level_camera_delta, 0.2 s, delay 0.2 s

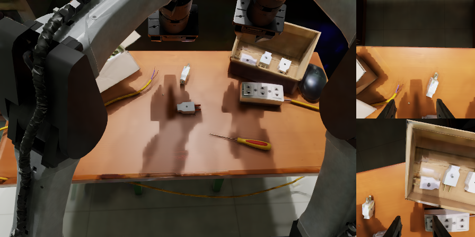R 171 433 446, 0 96 27, 98 5 -20, 39. L -10 430 439, -6 92 40, 100 4 4, 50. Camera 564, 1 89 46, 100 -1 0

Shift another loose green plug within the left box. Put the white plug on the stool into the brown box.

R400536489490507500501 L395492506489455479501
